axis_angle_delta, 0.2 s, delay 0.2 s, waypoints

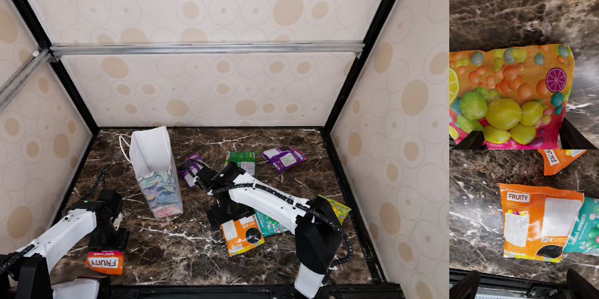R 210 -88 121, 3 -10 -99, 36 -93 10, 94. L 154 309 34, -7 10 -99, 2 -99 -10, 67. Camera -129 -57 884, 64 -1 -77, -1 -100 0

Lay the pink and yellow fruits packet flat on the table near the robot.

right position: 0.1 0.1 0.0; rotation: 0.60 0.20 0.78 0.3
left position: 1.6 0.0 -0.2; rotation: -0.06 -0.94 -0.33 4.6; gripper: 6.3
